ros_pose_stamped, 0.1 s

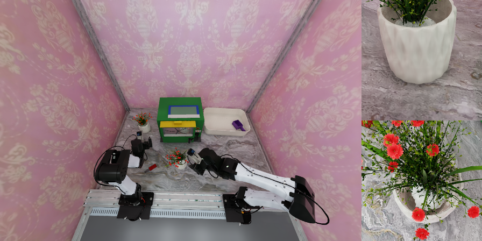R 173 -21 155, 35 60 -72, 87 -50 0, 52. L 378 336 66, 91 14 -40, 15 -99 -1, 92. Camera -100 40 889, 63 2 -78, 2 -100 0
right_pose: {position: {x: 0.1731, y: -0.0212, z: 0.1550}, orientation: {x: -0.802, y: -0.465, z: -0.325, w: 0.187}}
right_gripper: {position: 0.0520}
left_pose: {position: {x: 0.3782, y: 0.3360, z: 0.0662}, orientation: {x: -0.833, y: -0.057, z: -0.548, w: 0.045}}
left_gripper: {position: 0.0924}

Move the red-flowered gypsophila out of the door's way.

right_pose: {position: {x: 0.1804, y: -0.0121, z: 0.1498}, orientation: {x: -0.802, y: -0.464, z: -0.327, w: 0.188}}
right_gripper: {position: 0.0510}
